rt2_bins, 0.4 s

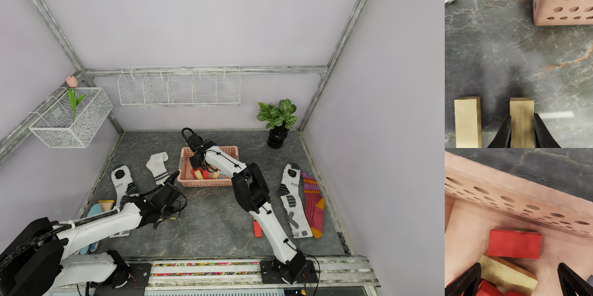R 475 29 36, 43 9 -90, 29 -96 4, 85. L 238 148 32, 42 -8 -91, -4 -100 6, 24. Camera -50 -63 790, 64 -1 -77, -2 -100 0

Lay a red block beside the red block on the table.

0 132 130 114 129 125 125 26 128 128 127 128 128 127 255
